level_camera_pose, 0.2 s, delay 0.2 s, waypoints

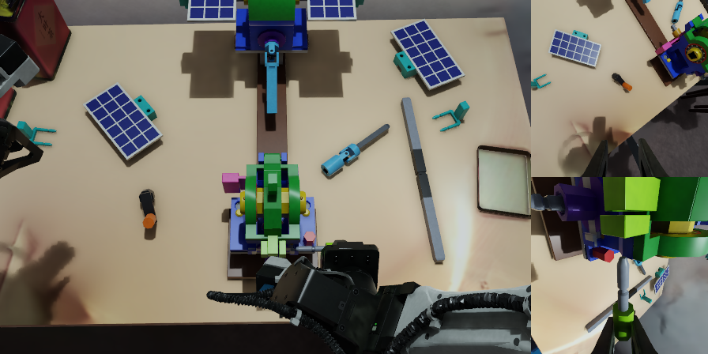R 96 695 202, -1 71 71, -1 -71 71, 15. L -291 548 287, 37 88 29, 82 -16 -55, 28. Camera 856, -1 91 41, 100 1 0
R524674301499571571499429571015 L427637322537588529582484445028

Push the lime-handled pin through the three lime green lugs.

R522674300499571570499430571000 L427637322537588529582485444029
